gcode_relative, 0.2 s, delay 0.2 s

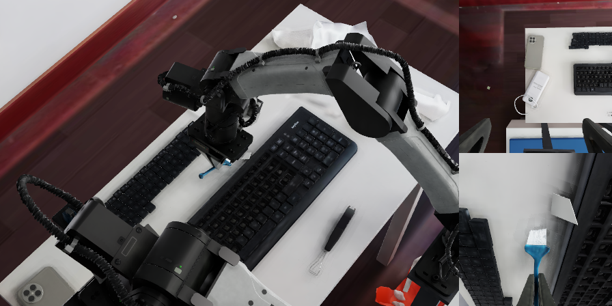R 432 -90 48, 1 8 -100, -100 -7 -2, 5. L 279 276 355, 47 1 -88, -1 -100 -2, 94. Camera -56 451 1204, 35 -41 -84, -76 -65 0

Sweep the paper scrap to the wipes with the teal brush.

T1 G91 G1 X0.0 Y-0.1 Z-0.6 A0.0 B0.0 C-0.2 S0.0
